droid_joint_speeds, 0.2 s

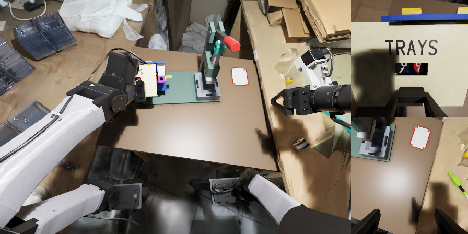R joints -38 68 74 -72 -22 -43, 240 -334 228, 52 8 -85, 16 -99 0, 77. L joints -22 78 55 -29 -13 -17, 351 135 144, 64 0 -77, 0 -100 0, 34. Camera 32 10 599, 41 -4 -91, -6 -100 1

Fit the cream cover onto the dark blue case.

[0.00, 0.00, 0.00, 0.00, 0.00, 0.00, 0.16, 0.00, 0.00, -0.01, 0.02, 0.00, 0.00, 1.00]
